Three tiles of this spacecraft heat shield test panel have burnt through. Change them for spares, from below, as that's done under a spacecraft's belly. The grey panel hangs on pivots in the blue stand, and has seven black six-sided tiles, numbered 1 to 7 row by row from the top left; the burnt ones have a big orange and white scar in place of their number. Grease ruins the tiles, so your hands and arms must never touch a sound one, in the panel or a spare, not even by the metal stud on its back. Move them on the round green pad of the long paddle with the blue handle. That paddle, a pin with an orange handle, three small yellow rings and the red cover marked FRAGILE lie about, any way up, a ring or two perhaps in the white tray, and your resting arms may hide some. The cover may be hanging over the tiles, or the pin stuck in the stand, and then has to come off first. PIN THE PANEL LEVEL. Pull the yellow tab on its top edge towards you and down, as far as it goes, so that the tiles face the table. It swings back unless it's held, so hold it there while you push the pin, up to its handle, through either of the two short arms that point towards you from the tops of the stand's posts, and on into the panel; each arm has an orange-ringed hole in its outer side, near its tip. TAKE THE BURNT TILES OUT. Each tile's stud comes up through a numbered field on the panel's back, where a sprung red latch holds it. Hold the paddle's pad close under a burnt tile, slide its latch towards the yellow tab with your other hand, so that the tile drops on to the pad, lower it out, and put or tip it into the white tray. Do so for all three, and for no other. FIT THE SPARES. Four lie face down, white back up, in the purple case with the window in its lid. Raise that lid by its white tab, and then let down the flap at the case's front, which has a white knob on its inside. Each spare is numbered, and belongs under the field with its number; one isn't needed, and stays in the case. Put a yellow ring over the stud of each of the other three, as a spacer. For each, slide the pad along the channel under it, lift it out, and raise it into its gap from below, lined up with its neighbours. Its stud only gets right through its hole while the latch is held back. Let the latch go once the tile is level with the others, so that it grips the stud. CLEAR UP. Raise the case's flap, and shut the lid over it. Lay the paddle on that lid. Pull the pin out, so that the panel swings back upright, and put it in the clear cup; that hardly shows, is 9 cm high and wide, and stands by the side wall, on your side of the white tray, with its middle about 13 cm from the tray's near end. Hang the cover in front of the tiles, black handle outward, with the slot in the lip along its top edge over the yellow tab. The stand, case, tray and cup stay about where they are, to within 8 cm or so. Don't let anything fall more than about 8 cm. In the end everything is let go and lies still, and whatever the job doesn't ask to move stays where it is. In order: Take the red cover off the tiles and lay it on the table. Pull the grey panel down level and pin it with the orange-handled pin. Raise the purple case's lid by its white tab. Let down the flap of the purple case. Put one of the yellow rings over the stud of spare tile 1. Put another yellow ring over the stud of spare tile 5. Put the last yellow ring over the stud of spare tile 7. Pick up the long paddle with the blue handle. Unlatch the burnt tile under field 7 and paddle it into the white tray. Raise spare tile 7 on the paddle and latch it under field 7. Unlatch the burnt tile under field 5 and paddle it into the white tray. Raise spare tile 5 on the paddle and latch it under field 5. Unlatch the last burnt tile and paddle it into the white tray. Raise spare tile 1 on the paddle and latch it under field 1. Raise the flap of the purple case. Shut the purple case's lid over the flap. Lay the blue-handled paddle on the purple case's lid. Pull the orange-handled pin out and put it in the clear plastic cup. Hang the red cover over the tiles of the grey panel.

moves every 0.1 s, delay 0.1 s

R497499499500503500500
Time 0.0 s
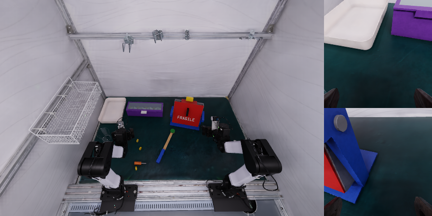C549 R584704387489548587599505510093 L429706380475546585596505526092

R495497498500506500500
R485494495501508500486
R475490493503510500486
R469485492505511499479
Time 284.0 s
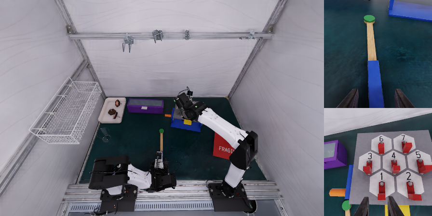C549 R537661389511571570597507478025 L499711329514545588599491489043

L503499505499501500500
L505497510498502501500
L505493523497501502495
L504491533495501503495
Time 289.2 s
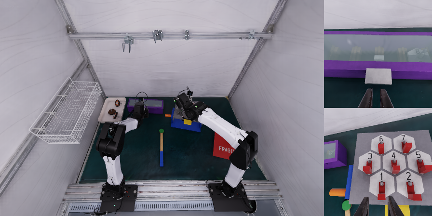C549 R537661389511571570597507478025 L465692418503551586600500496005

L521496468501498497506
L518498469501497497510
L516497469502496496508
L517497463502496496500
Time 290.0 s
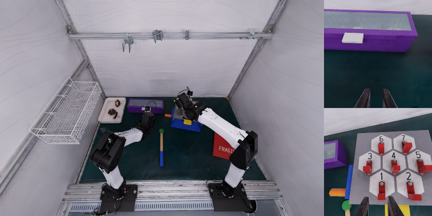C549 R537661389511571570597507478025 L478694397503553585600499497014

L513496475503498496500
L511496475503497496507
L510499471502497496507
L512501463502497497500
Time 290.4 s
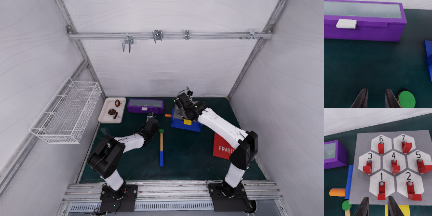C549 R537661389511571570597507478025 L483696386503553585600497498022

L511499473502498497500
L508500473502497497506
L506503470502496497506
L507506462502497497500
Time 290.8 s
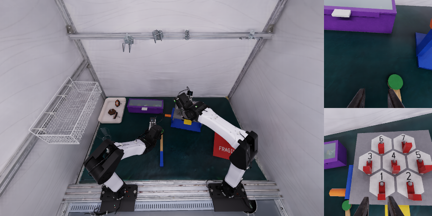C549 R537661389511571570597507478025 L487697376504552585600496498028

L512506458502498496506
L509505459502498496506
L506505460503497496500
L504506460503497496507
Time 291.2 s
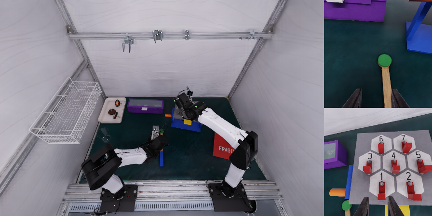C549 R537661389511571570597507478025 L493699362507552585600494495035

L503507460503497496507
L502507460503497496500
L501508460503498495500
L499508460504499495500
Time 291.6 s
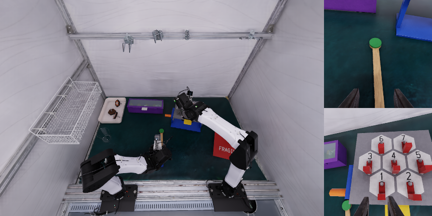C549 R537661389511571570597507478025 L497702348511550586599491492041

L498509461504499495500
L495505475503497497500
L495504479503498497500
L494505480503498498500
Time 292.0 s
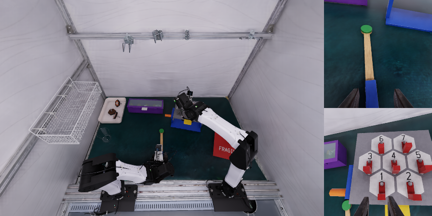C549 R537661389511571570597507478025 L500704336517547587598487488041

L494507478503500499500
L494507481503500499500
L492510488503499502500
L492512492502498503500
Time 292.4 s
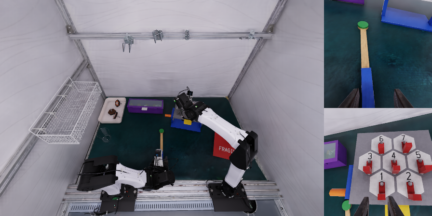C549 R537661389511571570597507478025 L501705329521544587597483485041

L493513494502498504500
L492510496501498504500
L493508501501497504500
L494507504501497505500
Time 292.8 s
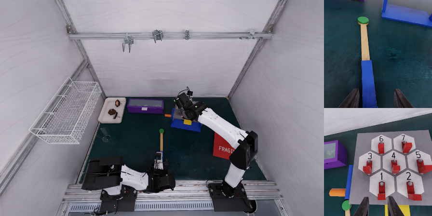C549 R537661389511571570597507478025 L501708327520544587598485485041

L495508506501497506500
L498507507501497505500
L498504507501497504500
L499501505501497502500
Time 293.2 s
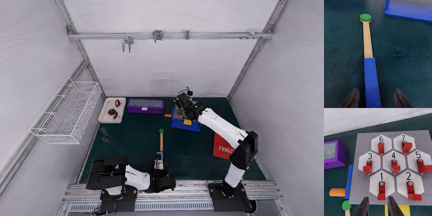C549 R537661389511571570597507478025 L500711327517545587598489487041

L499500503
L499499503
L497501503
L497500503
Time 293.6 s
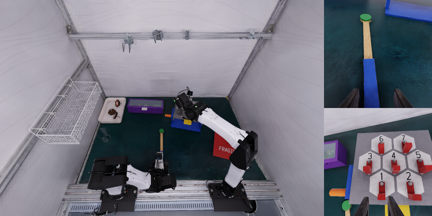C549 R537661389511571570597507478025 L501711328517545588599489487041

L497500503
L498500502
hold
hold
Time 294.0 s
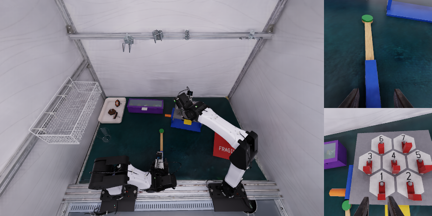C549 R537661389511571570597507478025 L500711328515545588599490488041

hold
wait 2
R498499501500493500500 L500504504500499502500
R495498502501487500500 L499509509499497504500
R495499500501480500493 L499515515499494506500
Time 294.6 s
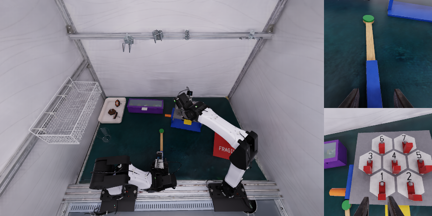C549 R536662389509571570598506481025 L500712329513545588599491490041

R497494497503475501493 L500518519499492507500
R498489496505472502492 L501517516499494506500
R497487495506471502500 L500513513499495505500
R494489495507470502494 L500507506499498502500
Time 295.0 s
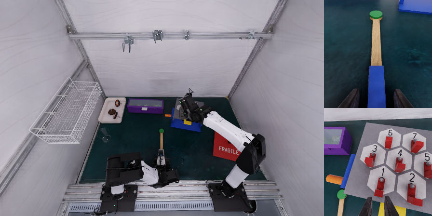C549 R538664387496572569600504501016 L499717335501547588600499499041

R492493494507470502500 L501503503
R493496493507469502495
R493496492508469502500
R494495491510469502500
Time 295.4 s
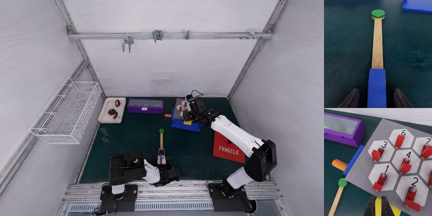C549 R539666384479571567596503526008 L499718337499547588600500501041

R493495490511469502500
R493495489511469503493
R493496489512469503493
R495499490512469503500 L499502499499501501468
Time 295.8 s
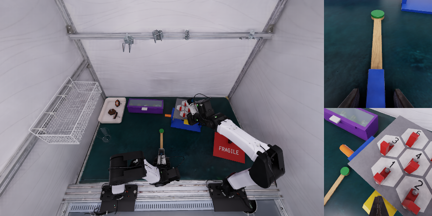C549 R541669382463568563587501550000 L500718337500547588600499501041

R495500489513469503500 L499502499499501501468
R498502492511474503500 L499502499499500501483
R500503492508479503500 L499501497499501501490
R497497494507485504500 L499501497499501501490
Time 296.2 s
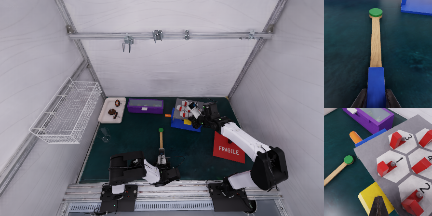C549 R543674379450565557574498568000 L500718337500546589600499500020

R494492496506490504500 L498501497499501501490
R492490496505493504500 L498501497
R494490497504494504500 L498501497
R495491497503495503500 L498496497499501499490
